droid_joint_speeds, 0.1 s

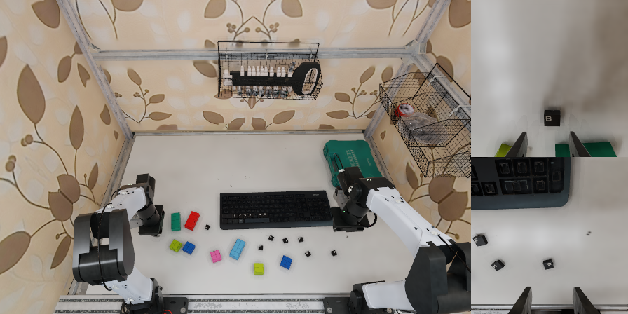R joints 6 80 57 -67 0 7, 220 -284 103, -1 1 -100, -1 -100 -1, 36. L joints 8 92 51 -50 0 -84, 246 340 34, -2 -1 -100, 100 5 -2, 36. Camera -123 52 905, 63 1 -78, 0 -100 -1

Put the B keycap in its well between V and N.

[0.00, 0.00, 0.00, 0.00, 0.00, 0.00, 0.61, -0.01, 0.07, -0.05, 0.12, 0.00, -0.01, 0.62]
